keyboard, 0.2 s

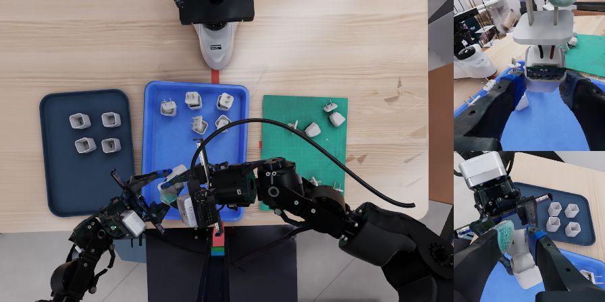R -98 499 -85, -92 36 -13, -20 -14 97, 15. L -94 568 -70, 82 4 58, 55 24 -80, 31. Camera 724, 2 100 -3, 100 -2 0

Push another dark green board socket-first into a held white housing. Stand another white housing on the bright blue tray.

R> d2 f5 w2 x15 L> x31
